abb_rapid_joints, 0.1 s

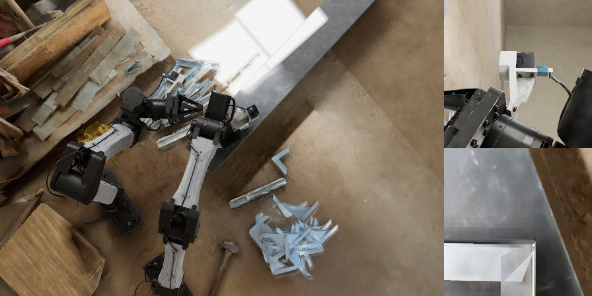R joints 38 132 122 -61 20 43, 447 115 145, 45 -8 -89, -14 -99 2, 15. L joints 31 89 34 54 68 -91, 376 206 252, 80 -60 -1, 2 1 100, 49. Camera 242 -98 1319, 11 16 -98, 82 -58 0
T_ROB_R: MoveAbsJ [38.4,132.1,121.6,-60.7,20.1,42.8], vmax, fine, tool0;
T_ROB_R: g_MoveTo 15.3;
T_ROB_L: MoveAbsJ [30.7,89.1,34.1,53.7,67.7,-90.6], vmax, fine, tool0;
T_ROB_L: g_MoveTo 49.0;

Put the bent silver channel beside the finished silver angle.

T_ROB_R: g_MoveTo 8.9;
T_ROB_L: g_MoveTo 50.0;
